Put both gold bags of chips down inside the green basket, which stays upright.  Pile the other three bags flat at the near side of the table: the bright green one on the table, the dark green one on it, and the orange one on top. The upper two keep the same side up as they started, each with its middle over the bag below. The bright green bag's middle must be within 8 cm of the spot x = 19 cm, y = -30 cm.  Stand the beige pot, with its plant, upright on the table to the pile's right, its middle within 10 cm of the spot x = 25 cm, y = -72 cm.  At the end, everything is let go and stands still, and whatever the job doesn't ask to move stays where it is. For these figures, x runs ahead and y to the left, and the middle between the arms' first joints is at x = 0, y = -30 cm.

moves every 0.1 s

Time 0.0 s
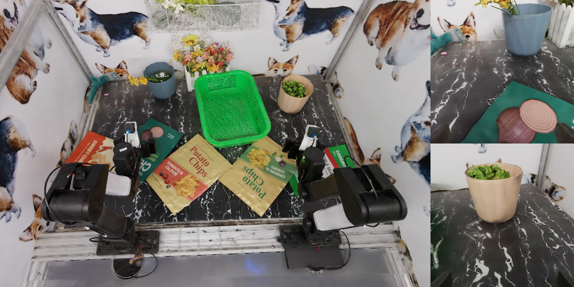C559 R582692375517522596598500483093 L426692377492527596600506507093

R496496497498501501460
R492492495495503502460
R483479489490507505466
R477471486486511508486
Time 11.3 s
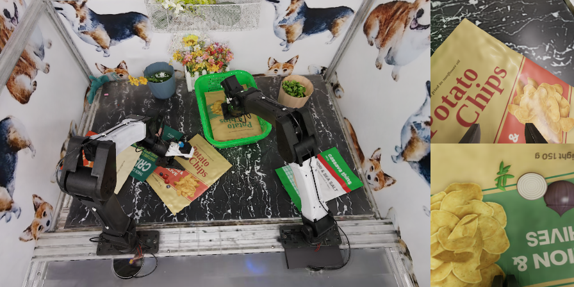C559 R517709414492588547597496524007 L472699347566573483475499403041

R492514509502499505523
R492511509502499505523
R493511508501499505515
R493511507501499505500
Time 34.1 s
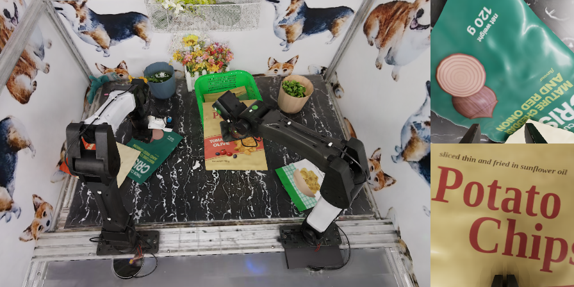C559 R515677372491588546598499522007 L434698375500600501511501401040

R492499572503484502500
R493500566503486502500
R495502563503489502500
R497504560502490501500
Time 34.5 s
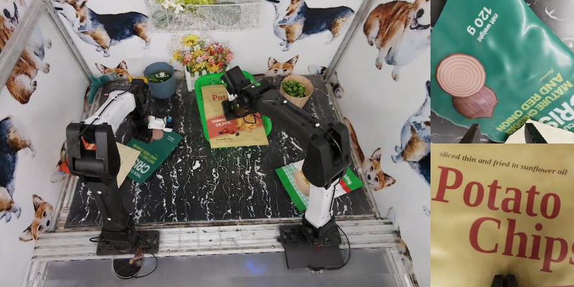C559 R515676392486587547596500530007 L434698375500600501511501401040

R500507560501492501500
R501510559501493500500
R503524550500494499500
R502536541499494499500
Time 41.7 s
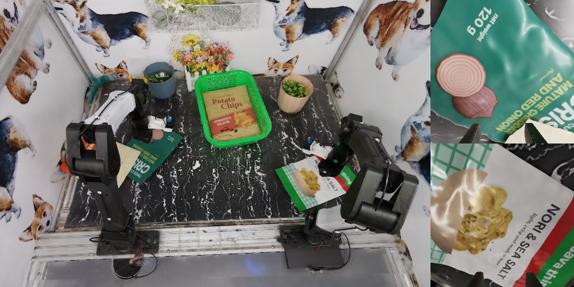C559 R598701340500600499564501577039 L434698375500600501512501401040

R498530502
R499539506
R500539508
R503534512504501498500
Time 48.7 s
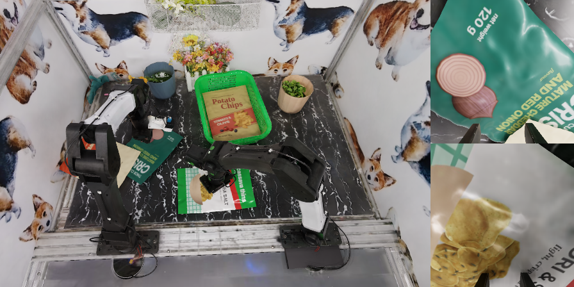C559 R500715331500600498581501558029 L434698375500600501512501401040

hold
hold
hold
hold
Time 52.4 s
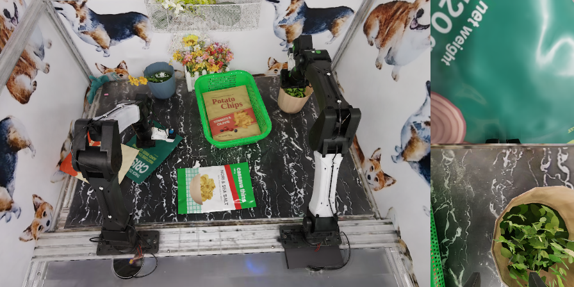C559 R573679427500589545600498503045 L433715374500600501511501401006

R497487509506498502500 L500502497
R498489508505498502500 L500502497
R498490507505498502500 L500502497
R498491506504498501500 L500501497
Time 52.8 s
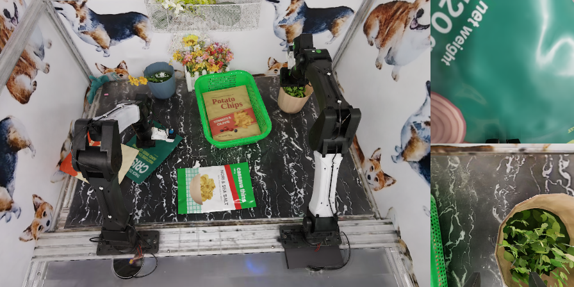C559 R572678429499588547600499504045 L433715374500600501511501401006

R498493504503499501500 L500501497
R500494502 L500501497
R500496501 L500501497
R501498500 L500501497
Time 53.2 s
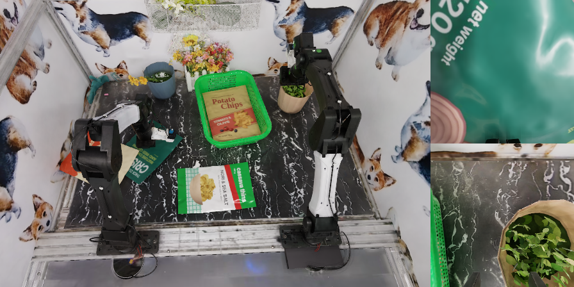C559 R572677430497587549600500505045 L433715374500600501511501401006

R501498500 L500501497
L500501498
L500501498
L500501498
L500501498
L500501498
R500506501501500500500 L501494497
R499511503502500500500 L501487497500501500500
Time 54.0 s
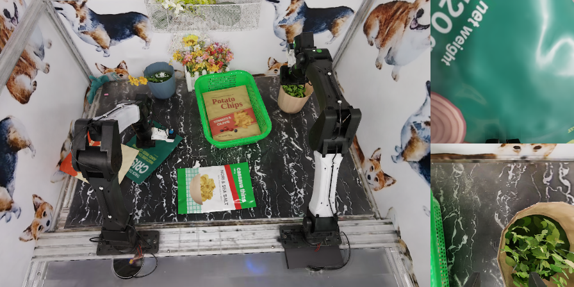C559 R572677430497587550600500505045 L433715374500600500511500401006

R498523507503500500500 L510482488500505500500
R497526509505499500500 L520477481500508500500
R497523513507499500500 L530474472501513500500
R498518514508500500500 L539472468503517500500
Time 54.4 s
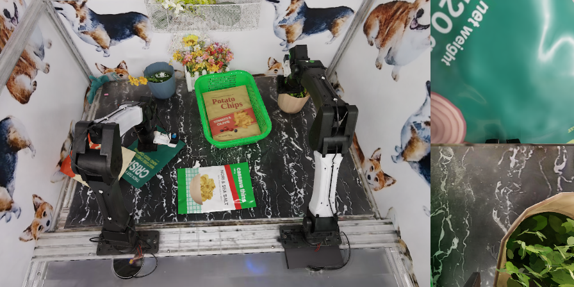C559 R572690431497588548600500505045 L436713368500600494507494400007

R498509515508500500500 L546472467506520499500
R499508512506500500500 L549472469509521498500
R499505508504500500485 L552474470510521497500
R499508503502500500485 L553475470510521496500
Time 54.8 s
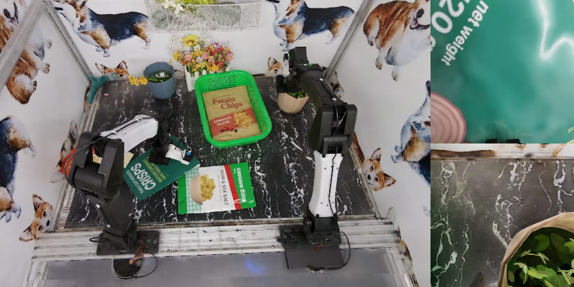C559 R571691435497584554600500505038 L451709352497600491484490402007

R499509500500500500461 L554477469510521496500
R500509498499500500469 L555478468510520495500
R500506498499500499489 L558479471509519494500
R500505498499500499493 L561479475509518494500
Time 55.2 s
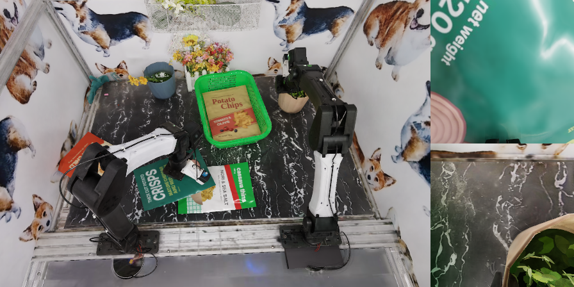C559 R571692435497584555600500506007 L469705336494600492456490411007

R500505498499501500493 L567482483508517493500
R501504498499501500493 L575481492508516492500
R501499496 L576486503508514492500
R501493493 L574491507506513492500
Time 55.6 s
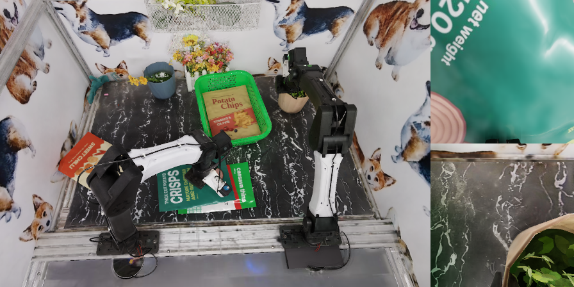C559 R571692435497583555600500506007 L487703330494600495440492421007

R501482489 L559498509505510493500
R501472484 L549502509505508492500
R501468482 L535508508505506492500
R501464482 L529512508506504492500
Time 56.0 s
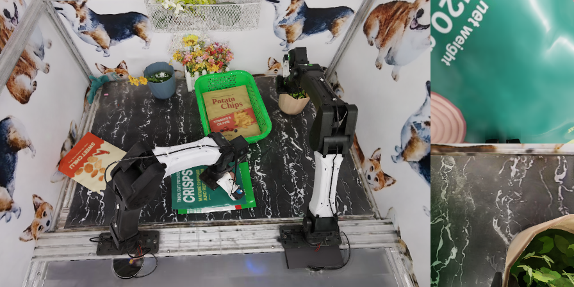C559 R571691433497585552600500506007 L498708330492599494433490426007

R501465488 L527511510506503490500
R501468493503500500493 L524511510506503490500
R501469497504501500494 L520509508506502491500
R501469498505501500494 L517507506505502493500
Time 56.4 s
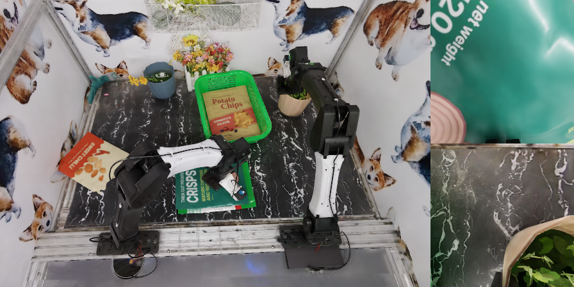C559 R571690431497586550600500506007 L501711332495600497433494426007

R501469498505501500494 L515503505504502494524
R501469498505501500494 L513501504503502495524
R501470500505501500494 L514499504504502494514
R501472504507500500494 L516498506505502493500
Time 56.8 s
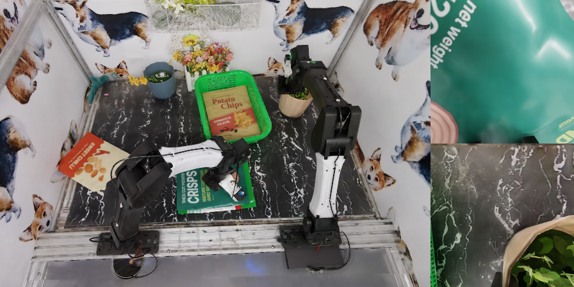C559 R571687429496587549600501506007 L501712331494600496433493427030

R501478507507500500494 L516498506505502493500
R500488506505500500494 L516498507505502493500
R500498506 L516498506505502493500
R500503506 L516497506505502493500
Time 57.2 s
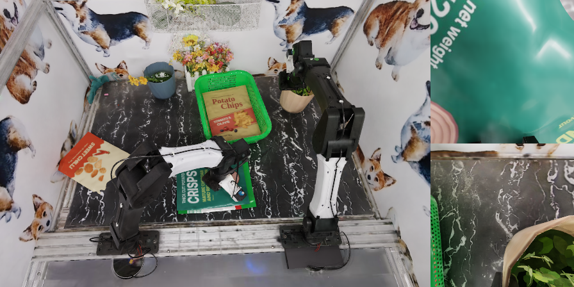C559 R571682429496585553600501506007 L501712331494600496432493427030

R500504505 L514497506504502494500
R500504504 L513497506504502494500
R500505502 L510497505503501495500
R500506501 L507497504502500496500
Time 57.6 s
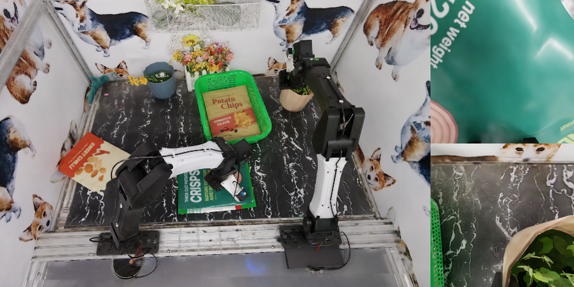C559 R571681430496584555600501506007 L503712332497600498431497428030

R500506500 L503497503
R501507500 L501498501
R500507499 L500498501
R500507499 L499498500
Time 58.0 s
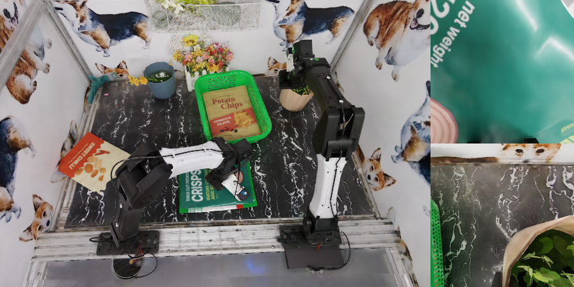C559 R571681431496583555600501506007 L505712332499600500431499428030

R500507499 L498498500
R501507499 L498498499
R500507499 L498498499
R500507499 L499498499
R500506499 L499498499
R500506499 L500498499
R500506499 L500498499
R500505499 L500498499
R500503500
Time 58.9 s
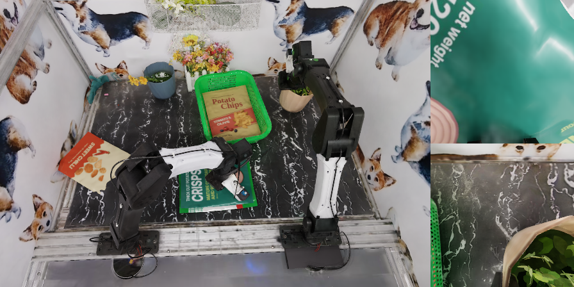C559 R571682430496584554600501506007 L505712332500600500431500428030

R500501500
hold
R501498500
R500498500
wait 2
R500498500
R501498500
R500498500
hold
R501498492 L499492500
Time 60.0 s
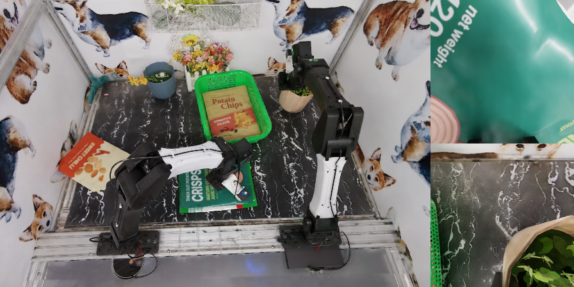C559 R571683430496584554600501506007 L505711332500600500431500428030

R504498485500501500494 L499485500
R507497465500503500494 L496471501500499500511
R510485451502504500494 L494458502501498498511
R513470443506505500494 L479462505501495498505
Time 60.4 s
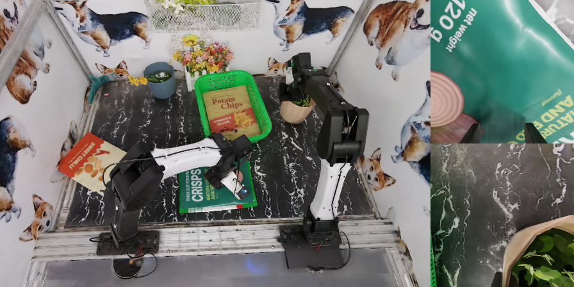C559 R572690421497587549600500505007 L504706332500600500431500428040

R514470440506506500494 L464473508500491499500
R515475443507506500494 L444488513498486501500
R514480443507505499494 L433500513497483502500
R515486440505506499494 L430504513497482501500
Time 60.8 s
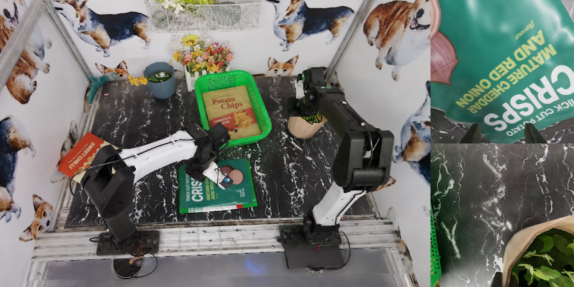C559 R577685397499587550600501500007 L486698336501600500444501417040

R516489437504506499494 L433502514499482499500
R516491434503506499494 L436500515500483498500
R517494433503506499494 L438500517500484498500
R515497435501506499494 L438501517500484498500
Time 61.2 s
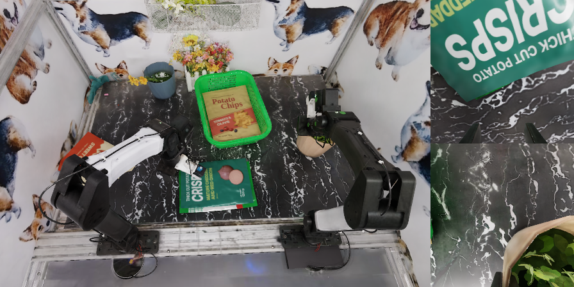C559 R582684378502586551600501495007 L465697339502600500462500407040

R514502436499505500494 L437502517500485498500
R510510447498504500494 L436502515500485498500
R507518456497503500494 L436501515500485498500
R502524471496500500494 L436501515499486498500
